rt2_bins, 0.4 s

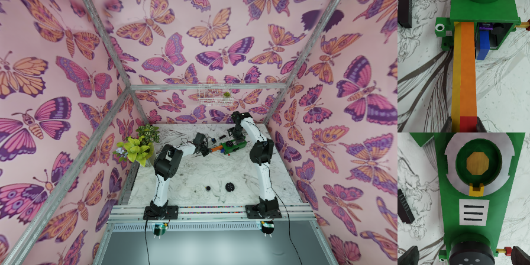R 467 -197 110, 2 4 -100, -92 -39 -4, 91. L 406 -15 55, 27 -64 -72, -92 -38 -1, 21. Camera -114 77 889, 65 0 -76, -1 -100 0

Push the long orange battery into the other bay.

0 127 128 128 127 127 129 0 128 128 128 128 128 128 205
